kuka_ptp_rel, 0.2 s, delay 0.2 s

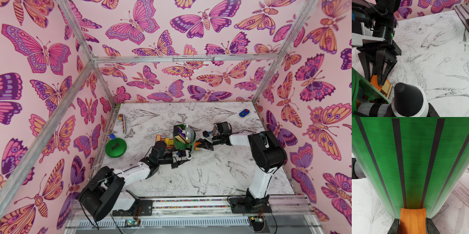R joints 15 111 54 -1 -63 -56, 331 -64 63, 1 93 -37, 100 -1 1, 28. L joints -36 79 26 27 40 31, 218 12 127, 18 -93 -33, -97 -11 -23, 31. Camera -105 73 888, 62 0 -78, -2 -100 -1

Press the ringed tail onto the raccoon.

R: PTP_REL {A1 0.05, A2 -0.15, A3 -0.14, A4 -0.64, A5 0.13, A6 -0.13}
R: GRIP(0.0)
L: PTP_REL {A1 0.05, A2 0.20, A3 -0.54, A4 1.21, A5 0.29, A6 -0.41}
L: GRIP(0.0)
